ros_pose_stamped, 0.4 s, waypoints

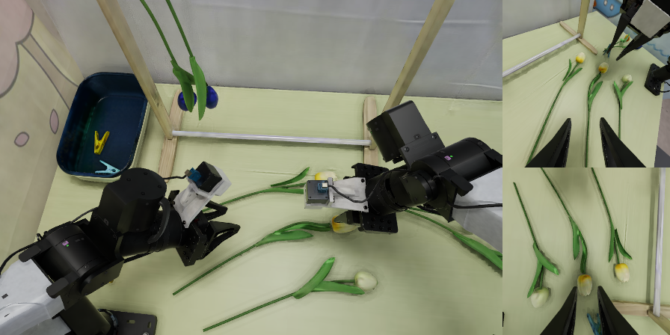R 232 -99 103, -3 46 -89, 100 9 2, 29. L 194 89 122, 33 -70 -63, -75 -60 27, 41. Camera 60 -2 715, 36 9 -93, 10 -99 -6
right_pose: {position: {x: 0.2321, y: -0.0993, z: 0.1029}, orientation: {x: -0.653, y: -0.719, z: -0.165, w: 0.169}}
right_gripper: {position: 0.0293}
left_pose: {position: {x: 0.1943, y: 0.0891, z: 0.1224}, orientation: {x: 0.837, y: -0.339, z: 0.317, w: 0.289}}
left_gripper: {position: 0.0409}

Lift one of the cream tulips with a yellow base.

right_pose: {position: {x: 0.2438, y: -0.0393, z: 0.1019}, orientation: {x: -0.614, y: -0.748, z: -0.181, w: 0.173}}
right_gripper: {position: 0.0302}
left_pose: {position: {x: 0.1689, y: 0.1570, z: 0.0956}, orientation: {x: 0.921, y: -0.247, z: 0.228, w: 0.199}}
left_gripper: {position: 0.0417}
